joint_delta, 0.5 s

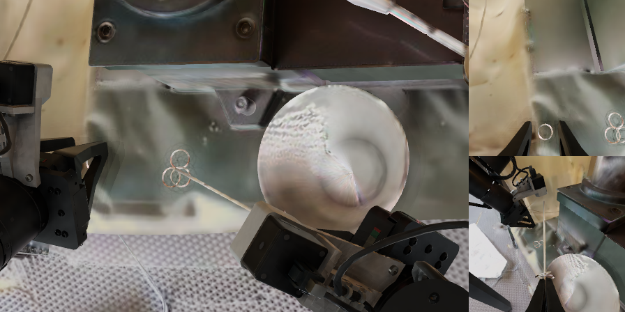R joints 41 59 7 33 -17 -7, 191 13 123, 47 82 -32, 87 -50 0, 2. L joints 7 68 17 -3 9 13, 262 241 27, 59 -8 -80, -15 -99 -1, 29. Camera 151 -200 722, 14 39 -91, 6 -92 -39

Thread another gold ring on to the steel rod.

R500500500500500500498 L506506506489500501499
